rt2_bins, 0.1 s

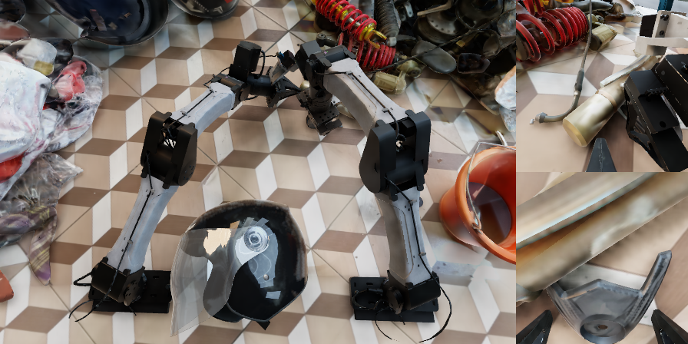R 462 -150 14, 4 -12 -99, -89 -45 2, 95. L 543 -89 37, 12 -92 -37, -97 -18 13, 0. Camera 54 4 725, 32 2 -95, 3 -100 -1

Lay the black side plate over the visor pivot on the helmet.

0 128 128 128 128 127 128 0 128 128 128 128 128 128 255
